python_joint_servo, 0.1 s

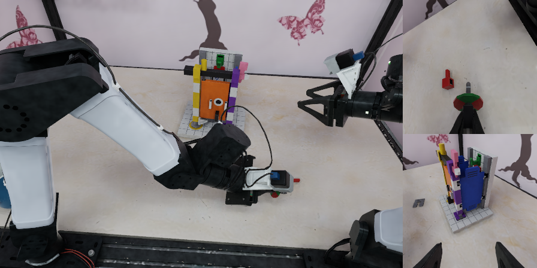R joints -15 73 41 -13 -64 -41, 317 -230 191, 52 79 -31, 83 -55 -1, 59. L joints -68 105 45 27 8 36, 149 -139 59, 18 -82 -54, -89 9 -44, 9. Camera -193 5 543, 72 2 -69, 5 -100 3
right.servo_j([-0.256, 1.278, 0.721, -0.230, -1.117, -0.724])
right.gripper.move(0.059)
left.servo_j([-1.192, 1.837, 0.792, 0.476, 0.132, 0.625])
left.gripper.move(0.009)

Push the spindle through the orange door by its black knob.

right.gripper.move(0.060)
left.servo_j([-1.184, 1.790, 0.785, 0.526, -0.249, 0.313])
left.gripper.move(0.000)
